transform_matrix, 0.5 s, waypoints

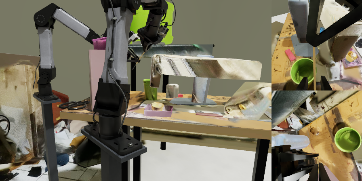R 365 -56 246, 28 59 -76, 20 -81 -56, 3. L 344 -15 196, 43 -82 -39, -88 -47 3, 21. Camera -265 -733 238, 63 75 -20, 77 -64 1
right matrix: 0.939 0.201 0.280 0.365 -0.004 -0.806 0.592 -0.056 0.345 -0.557 -0.755 0.246; gripper: 0.003
left matrix: 0.207 -0.881 0.426 0.344 -0.335 -0.473 -0.815 -0.015 0.919 0.026 -0.393 0.196; gripper: 0.021

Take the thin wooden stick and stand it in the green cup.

right matrix: 0.932 0.184 0.312 0.367 -0.021 -0.833 0.554 -0.058 0.362 -0.522 -0.772 0.248; gripper: 0.000
left matrix: 0.211 -0.880 0.425 0.327 -0.337 -0.473 -0.814 0.008 0.918 0.028 -0.397 0.207; gripper: 0.022
